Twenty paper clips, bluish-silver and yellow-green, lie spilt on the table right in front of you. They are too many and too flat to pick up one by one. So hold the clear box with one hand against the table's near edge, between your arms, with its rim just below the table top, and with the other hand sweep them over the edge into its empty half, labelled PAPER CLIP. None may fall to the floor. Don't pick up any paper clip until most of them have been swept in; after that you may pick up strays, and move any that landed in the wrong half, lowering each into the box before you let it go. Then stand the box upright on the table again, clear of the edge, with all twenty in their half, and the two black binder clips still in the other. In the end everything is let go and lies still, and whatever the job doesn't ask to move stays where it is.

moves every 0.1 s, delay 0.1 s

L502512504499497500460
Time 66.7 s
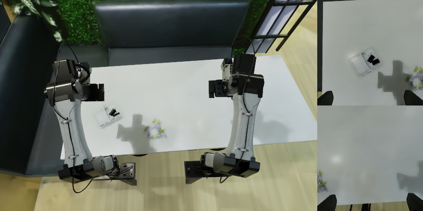C562 R564664353499588547600500502092 L427662350499587549600500501092

L503525508499493500460
L506543512498487499460
L506552512498482499476
L506557512497478499488
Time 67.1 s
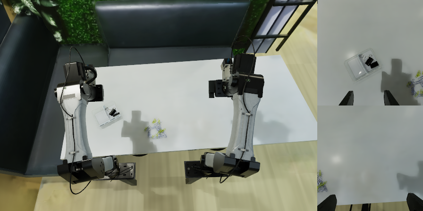C562 R564664353499588547600500502092 L430674355498588548600499506036

L504558512497475500500
L503559513497474500500
L502562515496474500500
L501560514495475500500
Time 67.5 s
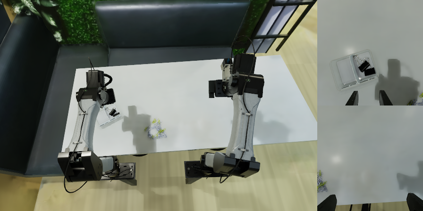C562 R564664353499588547600500502092 L434694361491589544597498524029

L501555513496476500500
L499543510498480501500
L499534508498483501500
L497518504499488502500
